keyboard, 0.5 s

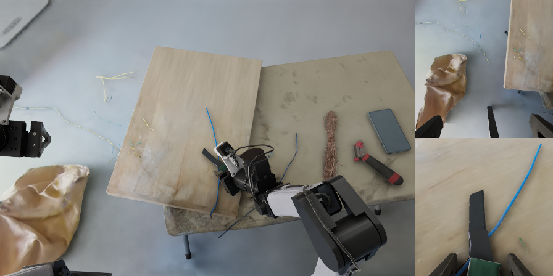R 47 891 348, -52 64 56, 74 0 67, 53. L -383 592 298, 3 90 44, 100 0 -7, 92. Camera 904, 0 89 45, 100 0 0

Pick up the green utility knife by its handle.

R> a1 r3 w2 i1 j1 x3
